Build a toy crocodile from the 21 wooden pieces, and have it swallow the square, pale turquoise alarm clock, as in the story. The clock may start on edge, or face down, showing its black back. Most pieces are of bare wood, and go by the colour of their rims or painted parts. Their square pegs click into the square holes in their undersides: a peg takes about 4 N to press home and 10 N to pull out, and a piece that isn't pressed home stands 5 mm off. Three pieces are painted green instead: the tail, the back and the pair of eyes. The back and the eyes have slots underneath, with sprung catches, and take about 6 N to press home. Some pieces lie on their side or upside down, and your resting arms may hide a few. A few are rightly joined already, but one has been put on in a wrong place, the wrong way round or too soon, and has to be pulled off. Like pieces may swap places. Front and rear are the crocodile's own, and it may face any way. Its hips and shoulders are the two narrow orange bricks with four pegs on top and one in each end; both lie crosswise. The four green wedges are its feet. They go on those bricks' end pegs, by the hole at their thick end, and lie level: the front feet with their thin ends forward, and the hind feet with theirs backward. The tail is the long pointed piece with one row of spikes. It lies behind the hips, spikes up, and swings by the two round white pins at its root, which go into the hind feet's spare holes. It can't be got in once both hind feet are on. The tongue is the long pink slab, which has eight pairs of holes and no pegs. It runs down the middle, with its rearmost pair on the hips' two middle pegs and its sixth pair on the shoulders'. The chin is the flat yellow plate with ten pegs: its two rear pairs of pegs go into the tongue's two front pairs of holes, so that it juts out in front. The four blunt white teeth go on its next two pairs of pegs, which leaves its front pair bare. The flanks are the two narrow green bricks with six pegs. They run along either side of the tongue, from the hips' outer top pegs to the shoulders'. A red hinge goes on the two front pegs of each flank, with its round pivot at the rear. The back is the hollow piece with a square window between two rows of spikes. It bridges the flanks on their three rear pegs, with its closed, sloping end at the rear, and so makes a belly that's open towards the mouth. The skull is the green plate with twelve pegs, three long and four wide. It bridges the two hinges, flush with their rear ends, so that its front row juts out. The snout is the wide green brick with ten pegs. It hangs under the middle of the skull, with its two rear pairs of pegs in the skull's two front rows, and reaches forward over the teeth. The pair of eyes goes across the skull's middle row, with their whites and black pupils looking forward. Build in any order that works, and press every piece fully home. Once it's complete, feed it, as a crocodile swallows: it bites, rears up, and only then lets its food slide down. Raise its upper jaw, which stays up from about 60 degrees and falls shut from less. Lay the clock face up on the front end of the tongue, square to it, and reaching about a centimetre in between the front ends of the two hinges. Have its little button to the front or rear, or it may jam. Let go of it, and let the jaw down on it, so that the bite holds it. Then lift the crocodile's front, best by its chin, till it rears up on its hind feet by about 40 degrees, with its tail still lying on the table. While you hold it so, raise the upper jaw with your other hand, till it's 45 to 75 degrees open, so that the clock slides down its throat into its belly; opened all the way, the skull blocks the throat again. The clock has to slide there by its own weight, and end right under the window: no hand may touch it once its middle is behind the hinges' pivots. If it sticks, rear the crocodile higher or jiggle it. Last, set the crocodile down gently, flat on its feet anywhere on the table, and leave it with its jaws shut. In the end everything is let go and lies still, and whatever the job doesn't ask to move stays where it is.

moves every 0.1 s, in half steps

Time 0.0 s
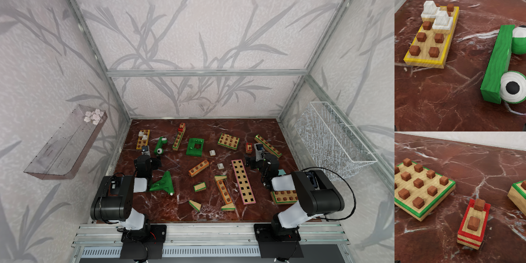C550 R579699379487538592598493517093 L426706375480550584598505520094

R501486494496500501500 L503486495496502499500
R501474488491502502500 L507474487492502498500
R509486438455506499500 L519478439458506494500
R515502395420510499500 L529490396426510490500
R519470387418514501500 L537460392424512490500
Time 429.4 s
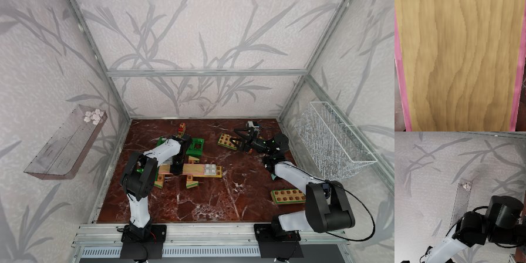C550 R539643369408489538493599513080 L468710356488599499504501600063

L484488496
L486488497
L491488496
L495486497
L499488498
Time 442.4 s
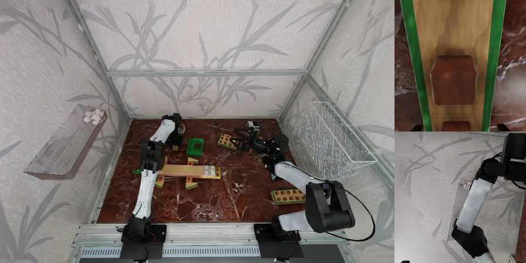C550 R539643369408489538493599513080 L462719399499600497597500476054

L495504495
L496498499
L496496499
L497496497
L497496497
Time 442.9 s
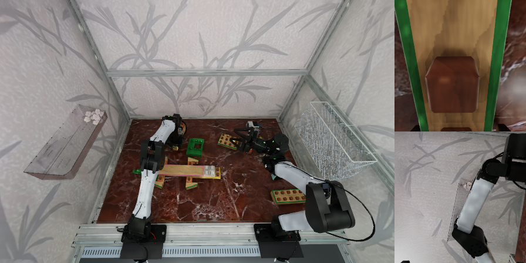C550 R539643369408489538493599513080 L462720399499600496597500476054

L497496497
L498492500
L498492501
L498492500
L500492500
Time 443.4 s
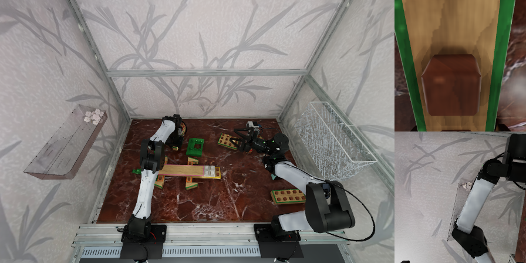C550 R539643369408489538493599513080 L462720399499600496597500476054

L500492500
L500492500
L500492500500500500460
L500492500500500500460
L500492500500500500464
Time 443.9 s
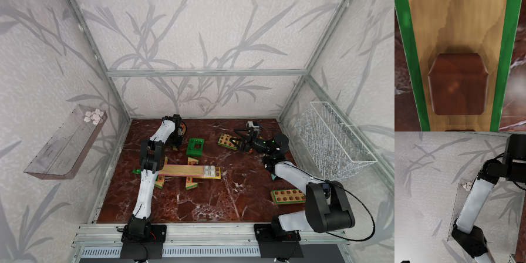C550 R539643369408489538493599513080 L462720398499600496597500476031

L500494502502500500470
L500494502502500500470
L500494502502500500470
L500494502
L500494502
L500494502
L500494502
L501494502
L501496504
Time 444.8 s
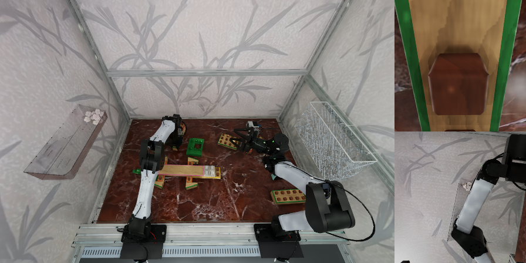C550 R539643369408489538493599513080 L462719398499600496597500476031

L503496505
L503498505
L501498504
L501498502
L501498504
L501500502
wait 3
L500494498
L500484500
L497456489496500501490
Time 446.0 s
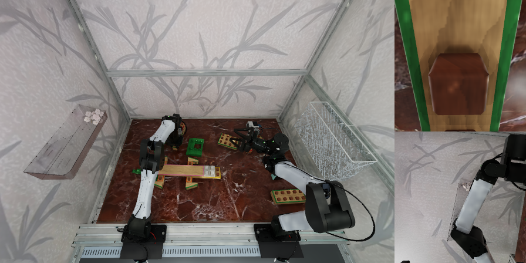C550 R539643369408489538493599513080 L462718398499600497597500476031

L494430482496502501490
L489404470498508501490
L483390461500514502490
L475400449506532501490
L468418445512546501490
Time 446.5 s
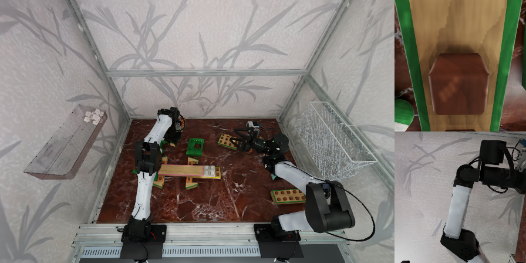C550 R539643369408489538493599513080 L460700392499600499595501468031

L457458422507562504490
L454488419505570503490
L453508414503574505490
L454514411501576504490
L456510409501576504490
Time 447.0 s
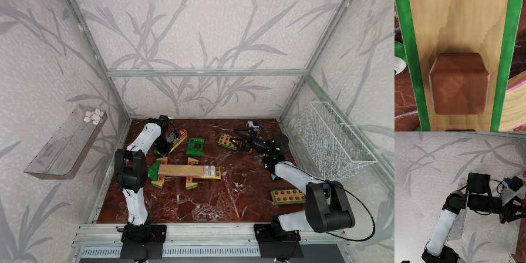C550 R539643369408489538493599513080 L450695370496600498575502434031

L458506410501576502490
L457506407500578502490
L458508403498578501490
L457510399495578503490
L459510396493578502490
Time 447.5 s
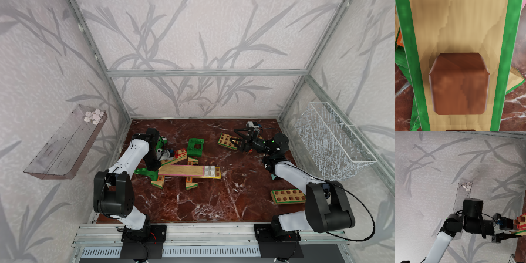C550 R539643369408489538493599513080 L440694348494600501539504408031

L459510397493578502490
L460510400494576501490
L462524412496566501490
L465538426500556502490
L469572441500538502490
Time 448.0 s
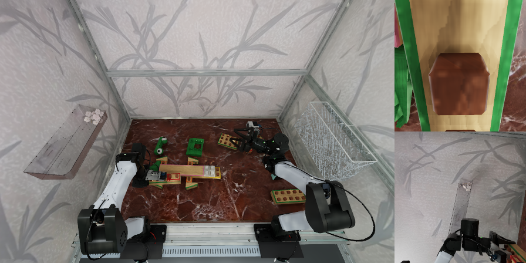C550 R539643369408489538493599513080 L431696330493600507504507400031

L474596457502522500490
L481604467499510498490
L488600472497502497490
L499570479493500496490
L505548479489500495490
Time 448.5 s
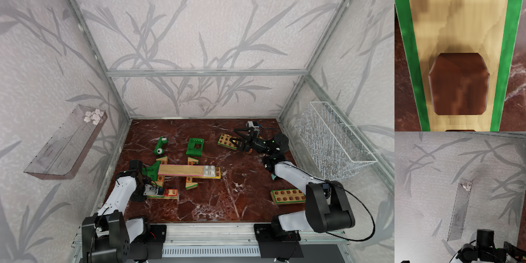C550 R539643369408489538493599513080 L428713321492600505500505400031

L507526487489500495490
L507520487489500495490
L506518485489500495490
L508516483489500495490
L508516483487500493490
